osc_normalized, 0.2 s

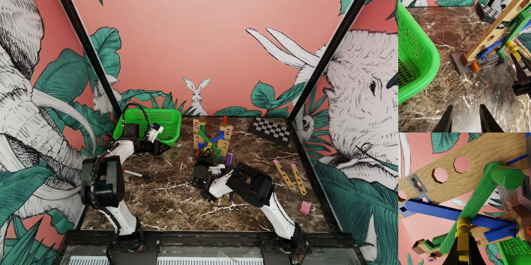R 383 6 132, 96 -27 1, 12 39 -91, 10. L 398 216 142, 38 -76 -53, -63 -63 45, 32. Camera -122 54 879, 64 0 -77, 1 -100 1

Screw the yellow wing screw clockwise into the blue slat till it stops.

[-0.003, 0.005, 0.000, 0.000, 0.000, 0.000, 0.94, 0.000, 0.000, 0.000, 0.000, 0.000, 0.000, 0.31]
